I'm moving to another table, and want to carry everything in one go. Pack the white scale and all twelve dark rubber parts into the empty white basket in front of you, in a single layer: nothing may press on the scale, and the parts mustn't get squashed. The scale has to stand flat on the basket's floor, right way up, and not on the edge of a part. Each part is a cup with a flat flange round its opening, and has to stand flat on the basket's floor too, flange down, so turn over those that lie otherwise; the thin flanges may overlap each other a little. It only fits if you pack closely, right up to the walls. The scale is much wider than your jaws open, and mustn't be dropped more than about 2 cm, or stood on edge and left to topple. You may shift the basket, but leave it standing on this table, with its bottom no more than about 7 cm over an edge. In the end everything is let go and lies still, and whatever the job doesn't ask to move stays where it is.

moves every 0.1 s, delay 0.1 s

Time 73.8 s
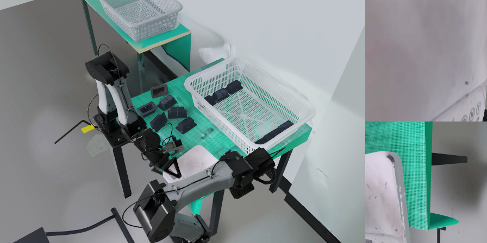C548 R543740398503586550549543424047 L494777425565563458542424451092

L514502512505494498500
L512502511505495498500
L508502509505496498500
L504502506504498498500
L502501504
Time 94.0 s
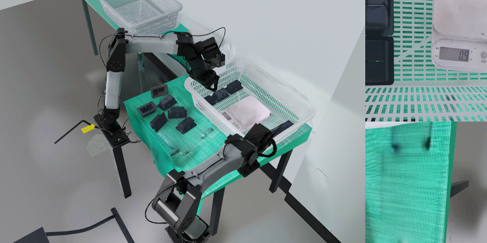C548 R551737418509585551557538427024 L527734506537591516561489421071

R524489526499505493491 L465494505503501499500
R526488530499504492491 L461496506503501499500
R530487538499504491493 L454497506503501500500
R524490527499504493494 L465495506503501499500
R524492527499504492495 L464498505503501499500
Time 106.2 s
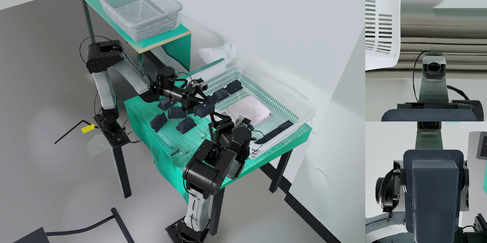C548 R527729457452499588499600500063 L526731474588503453503400500054

R502502493 L501497500
R503499494 L501497500
R503497496 L501497500
R502495497 L501497500
R502495498 L501497500
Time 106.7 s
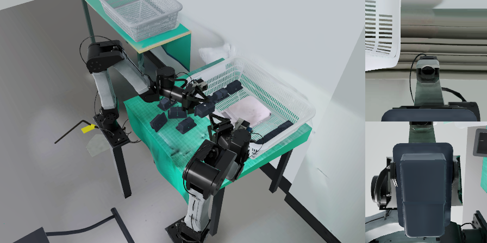C548 R526731456452500588498600499063 L526731474588503453503400500054

R501496498 L501497500
R501498499 L501498500
L500499500
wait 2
R497501509
R494501517
R496501517
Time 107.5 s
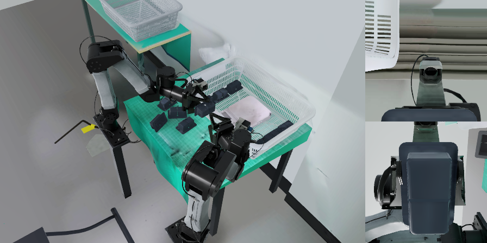C548 R526729456452500588499600500063 L526730474588502453503400500054

R496502522
R498503524
R498503525
R500502520
R500502518500502500495
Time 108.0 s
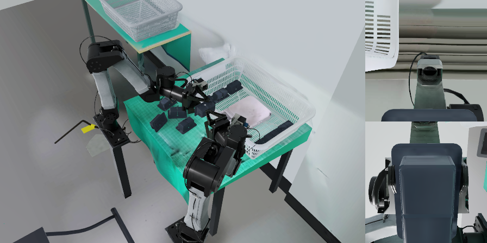C548 R523730461451500587499600500063 L526730474588502453503400500054

R499502518500502500495
R499502518500502500491
R499502518500502500492
R499502518500502500495
R499502518
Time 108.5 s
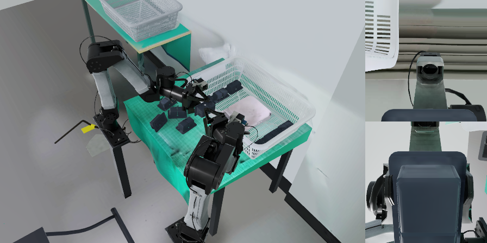C548 R522730464452500588500600500052 L526730474588502453503400500054

R500502515499501500495
R501503513499501500495
R501504511499501500491
R501504510499501500491
R501504510499501501491
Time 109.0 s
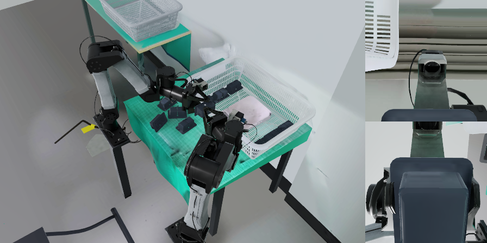C548 R522729465452499588500600501042 L526730474588502453502400500054

R501504510499501501491
R500502508500501501491
R500501505500501500491
R500501504500501501495
R500501503500501501495
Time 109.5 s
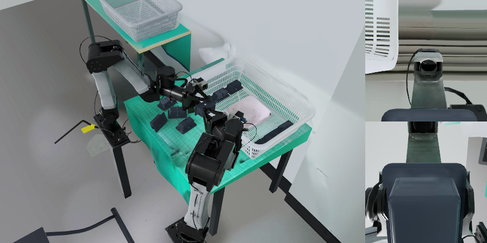C548 R522730467452500588500600500033 L526730475588502453502400500054

R500501502499501501495 L500500498
R500500502499501501506 L499500497
L499500497
L499500497
L499500496
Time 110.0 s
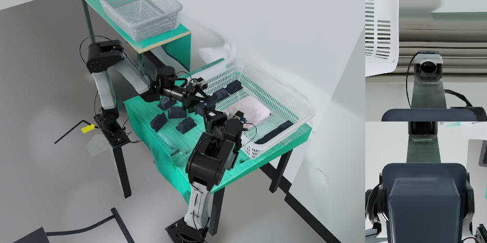C548 R522730468453499588500600501033 L526730476589502455502400500054

L499500496
L499500496
L499500496
L499499496
L498499496
L499499496
L499499496
L499499496
L499499496500502499516
L499499496500502499516
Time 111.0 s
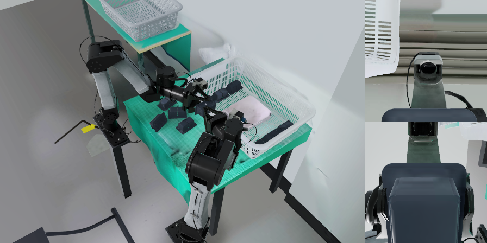C548 R522730468453500589499600500033 L526730475589502454503400500057

R500500498 L499499499500500500509
R502500497 L501499507500497500500
R502500496 L502499508500496499500
R502500497 L502499507500497500500
R505500489 L490500512500497500500
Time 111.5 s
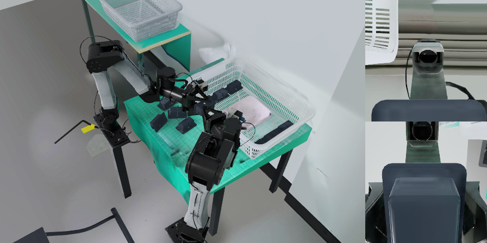C548 R521730469454500589499600500033 L526730473587502451503400500069

R509500482 L478500517
R514501482497499497500 L468503523502498503500
R514500483494498494500 L462508522504500506500
R518493491493498488500 L465512521510502510500
R524482501495497480500 L468513520515504512500
